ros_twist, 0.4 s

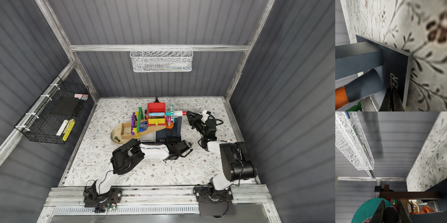R 417 -189 206, 85 53 0, 0 0 -100, 16. L 323 -91 19, 79 0 -61, -61 -1 -79, 0. Camera -119 -55 894, 63 0 -78, -1 -100 -1

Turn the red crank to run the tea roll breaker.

right_twist: {linear: {x: 0.000, y: 0.000, z: 0.000}, angular: {x: 0.00, y: 0.00, z: 0.00}}
right_gripper: {position: 0.001}
left_twist: {linear: {x: -0.001, y: 0.000, z: 0.000}, angular: {x: 0.00, y: 0.00, z: 0.00}}
left_gripper: {position: 0.000}
